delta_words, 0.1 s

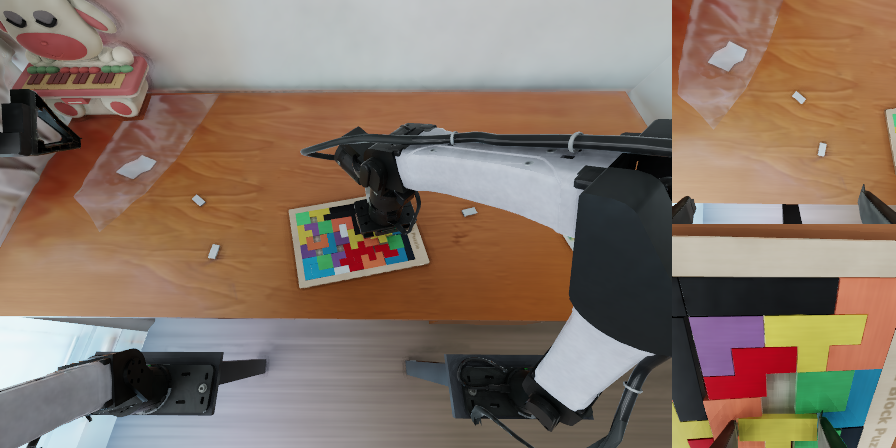R 91 536 233, 8 100 3, 98 -8 20, 44. L -358 254 223, 0 90 43, 100 -1 2, 92. Camera 558, 0 91 42, 100 0 0

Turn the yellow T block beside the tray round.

R left 2 up 2 tipleft 1 close 7 L right 0 tipaway 0
